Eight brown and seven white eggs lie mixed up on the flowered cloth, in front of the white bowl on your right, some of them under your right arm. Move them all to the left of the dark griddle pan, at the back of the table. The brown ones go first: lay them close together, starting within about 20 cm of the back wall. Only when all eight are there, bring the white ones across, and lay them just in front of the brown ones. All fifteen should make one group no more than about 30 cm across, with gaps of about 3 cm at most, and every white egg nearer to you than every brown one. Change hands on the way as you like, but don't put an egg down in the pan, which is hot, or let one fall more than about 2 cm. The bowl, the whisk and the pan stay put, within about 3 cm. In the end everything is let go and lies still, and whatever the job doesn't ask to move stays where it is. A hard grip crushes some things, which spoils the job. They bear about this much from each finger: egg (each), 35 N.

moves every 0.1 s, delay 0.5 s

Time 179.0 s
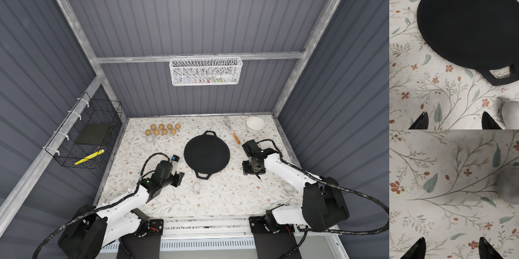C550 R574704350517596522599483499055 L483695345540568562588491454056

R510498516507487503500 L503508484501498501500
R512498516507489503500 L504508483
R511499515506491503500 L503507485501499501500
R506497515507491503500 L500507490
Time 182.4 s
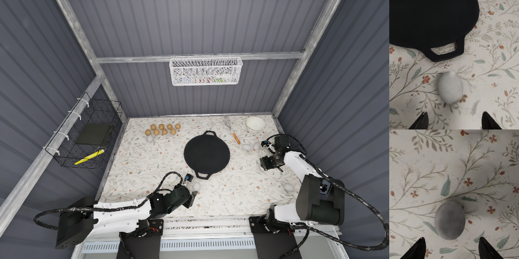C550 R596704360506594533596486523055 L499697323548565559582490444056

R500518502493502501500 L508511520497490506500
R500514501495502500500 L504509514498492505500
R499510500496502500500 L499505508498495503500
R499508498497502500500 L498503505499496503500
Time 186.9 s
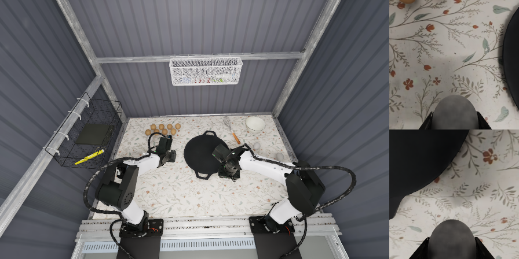C550 R539704343506599511599496486043 L464703381503580559599505488041

R466498494503514500500 L485490540505500497500
R467498493503514499500 L484492539505500497500
R468500493502514498500 L485497537503500498500
R470501493502513497500 L485501533501500498500
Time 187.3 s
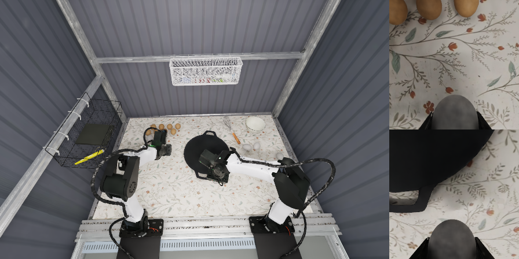C550 R524705340505599512597498475043 L455703393500580560600505494041

R482501497502511497500 L492502524
R489505498502510495500 L495505519500502498500
R494508500501509494500 L498508516500502498500
R493510501501507494500 L499509517500502498500
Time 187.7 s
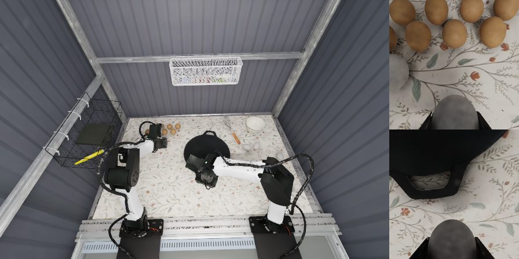C550 R510705336505599512594499465043 L447702405497578563600504499041

R495509500502505494500 L499508515
R500507501502504495500 L501506512501502498500
R504506503502503496500 L502504510501502498500
R506506504502502496500 L504503510501503498500
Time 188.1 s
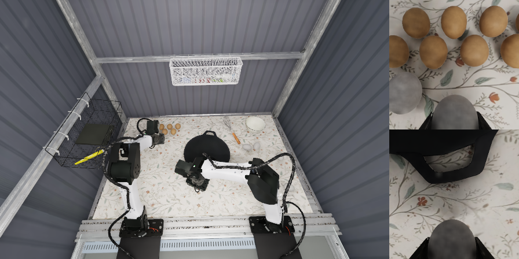C550 R501707334508599511590498457043 L442704412495579562600504503041

R506507505502501496500 L504504509501503498500
R506508505502501496500 L503504509502503498500
R505508505502501496500 L503505508502503498500
R505505505502501497500 L503503509502503498500
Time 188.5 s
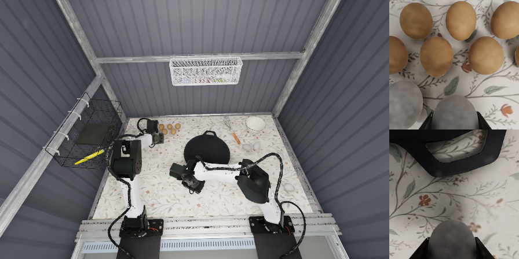C550 R497711333511599509589495454043 L440708415494580560600505504041

R505502505503501497500 L504499509503503498500
R504499505503501498500 L505495510504503498500
R504498505503501498500 L505495508504503498500
R504498505503500498500 L505495508503503498500
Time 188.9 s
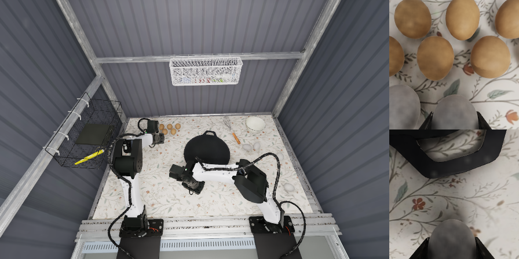C550 R498714332513599508588492453043 L440710416494581559600505504041

R504499505503500498500 L505495508503503498500
R503499505 L505496508503503498500
R502499504 L504497505503502498500
R501499503 L502498503
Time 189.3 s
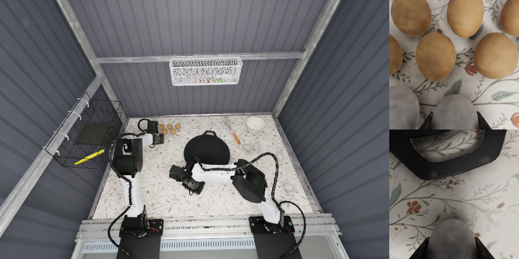C550 R498716332515599508588490453043 L439712417493582558600505505041

L501499502
hold
hold
L500501498
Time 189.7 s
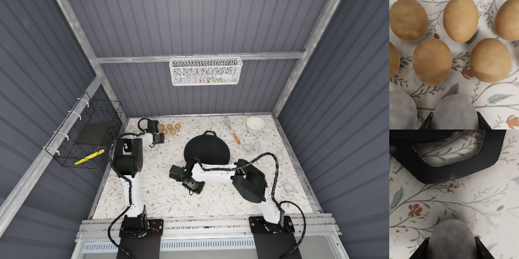C550 R499716333516598510587491452043 L440711418496581559600503503041

L500502498
L499502498
L499502498
L500502498
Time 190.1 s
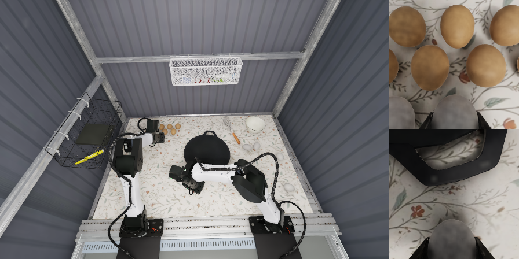C550 R498715334516598511587491452043 L441710419497579561600502502041

L500502498
L500502498
L500502498
L500502498
L500502498
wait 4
R500500499500500500514 L500499500500500500514
R500500499500500500514 L500499500500500500509
R500500499500500500509
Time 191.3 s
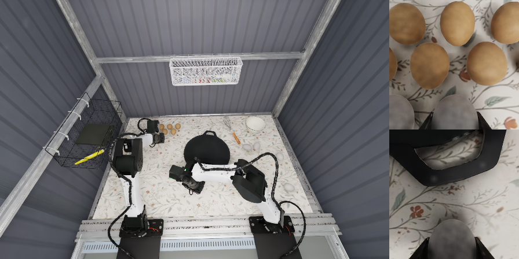C550 R499715334516598511587491452043 L441711418497580560600502502041

hold
hold
hold
hold
R499489498 L500491493
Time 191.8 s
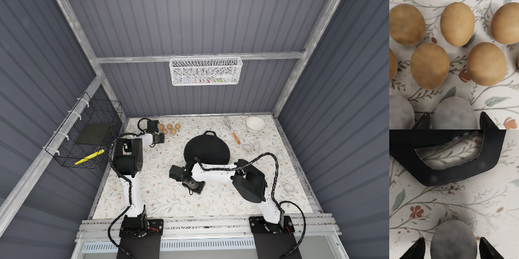C550 R499715334516598511587491452056 L441711418497580560600502502051

R499479497 L500483487
R498466496500497500500 L501473479500501500500
R500458495500494500500 L502461475502502500500
R511459500500488500500 L506458472503504499500
R522462507500483499500 L511463469503506499500
R532471516500480499500 L517477465502508498500
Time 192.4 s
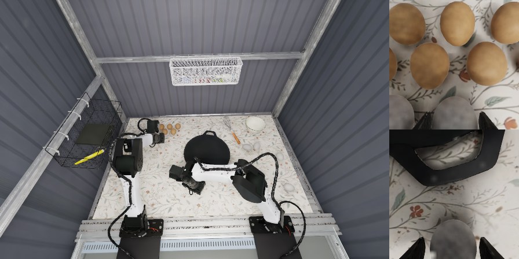C550 R499715333516598511587490452056 L441711418497580560600502502050

R538483522500478498500 L522486463501509498500
R542495526500477498500 L527491464502509498500
R538498526500476499500 L531490468504510498500
R532497527501475501500 L532488471506510497500
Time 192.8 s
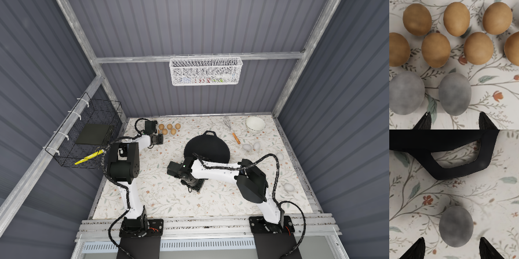C550 R498707334517598511589490455056 L441704412497579561600502502050

R528495528502474502500 L530487473507509497500
R527496528503474503500 L529487473507509497505
R528497527503474503500 L529488473506508497505
R527497527502474503500 L529489473506508496500
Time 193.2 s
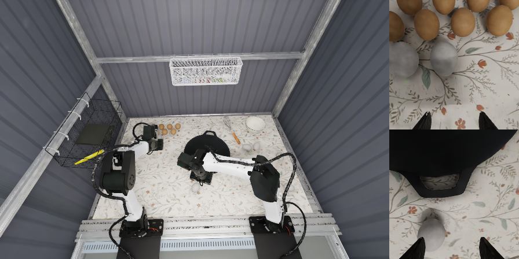C550 R510701339518598511595486474056 L445701397502580560600501495050

R526497528502474503500 L529490473506508496500
R526497528502473503500 L529491471505508496500
R526498526502473504500 L529491471505507496500
R526497526503473504500 L529491471505507495500
